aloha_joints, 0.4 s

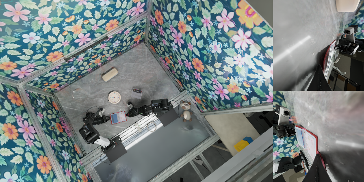R joints 63 98 23 38 -8 83, 149 32 13, 23 76 -61, -18 -58 -79, 0. L joints 5 115 52 -55 50 35, 220 193 10, -25 -79 -56, -16 -54 83, 0. Camera 51 -19 1388, 18 -12 -98, -54 -84 0
[0.089, 2.013, 0.914, -0.968, 0.878, 0.604, 0.00, 1.100, 1.711, 0.406, 0.661, -0.134, 1.450, 0.00]

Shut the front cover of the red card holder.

[0.081, 1.987, 0.912, -0.961, 0.864, 0.595, 0.00, 1.100, 1.711, 0.406, 0.661, -0.134, 1.450, 0.00]
